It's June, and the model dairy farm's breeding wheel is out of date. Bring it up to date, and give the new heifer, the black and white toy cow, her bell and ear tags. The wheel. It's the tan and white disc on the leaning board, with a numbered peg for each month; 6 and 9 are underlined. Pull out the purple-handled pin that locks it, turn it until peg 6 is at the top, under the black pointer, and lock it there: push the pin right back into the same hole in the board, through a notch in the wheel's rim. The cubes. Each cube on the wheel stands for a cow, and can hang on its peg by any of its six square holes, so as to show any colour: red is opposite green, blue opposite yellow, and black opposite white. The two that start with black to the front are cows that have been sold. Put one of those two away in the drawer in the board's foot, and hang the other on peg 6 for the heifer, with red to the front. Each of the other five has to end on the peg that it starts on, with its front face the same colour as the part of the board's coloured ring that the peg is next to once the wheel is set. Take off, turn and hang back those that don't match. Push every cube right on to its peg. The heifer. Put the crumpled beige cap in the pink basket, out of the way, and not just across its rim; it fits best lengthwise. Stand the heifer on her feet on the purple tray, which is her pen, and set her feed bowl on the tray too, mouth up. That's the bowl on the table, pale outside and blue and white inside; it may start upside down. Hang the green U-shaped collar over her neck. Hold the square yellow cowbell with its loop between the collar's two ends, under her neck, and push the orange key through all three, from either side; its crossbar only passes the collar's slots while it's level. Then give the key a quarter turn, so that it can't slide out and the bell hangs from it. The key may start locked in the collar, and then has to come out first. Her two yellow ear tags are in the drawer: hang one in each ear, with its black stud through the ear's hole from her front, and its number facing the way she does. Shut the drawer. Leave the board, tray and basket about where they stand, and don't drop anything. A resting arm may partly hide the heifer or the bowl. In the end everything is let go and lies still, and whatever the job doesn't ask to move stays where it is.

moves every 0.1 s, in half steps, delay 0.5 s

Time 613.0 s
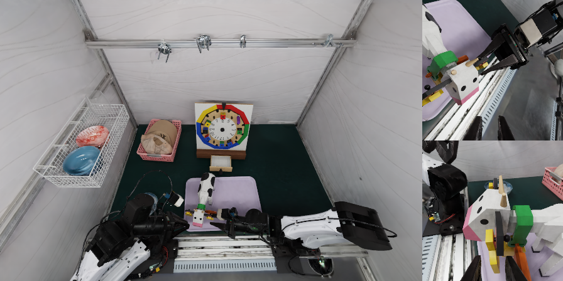C550 R504681299405526519519496598027 L482661291583555514548443433015

R516512492
R510524494497498492500
R510526494497498492500
R510526494497498492500
R510524494497498492500
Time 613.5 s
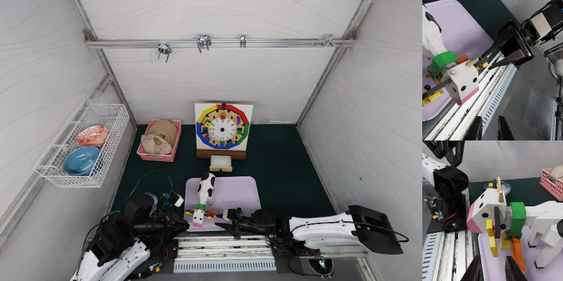C550 R508678298405524519519496598027 L482661291583555514548443433015

R507520493499498494500
R504510495
R502502496
hold
R499496498
